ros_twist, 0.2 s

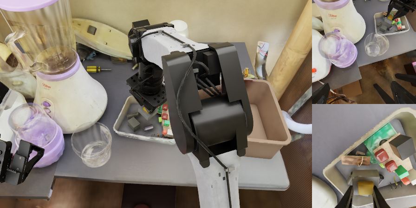R 410 -8 64, 9 10 -99, -72 -68 -13, 31. L 208 227 215, 60 -24 -76, -36 -93 2, 94. Camera -57 -20 665, 62 -2 -78, -3 -100 0

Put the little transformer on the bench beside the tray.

right_twist: {linear: {x: 0.001, y: -0.001, z: -0.002}, angular: {x: -0.01, y: 0.02, z: -0.01}}
right_gripper: {position: 0.026}
left_twist: {linear: {x: 0.000, y: 0.000, z: 0.000}, angular: {x: 0.00, y: 0.00, z: 0.00}}
left_gripper: {position: 0.095}
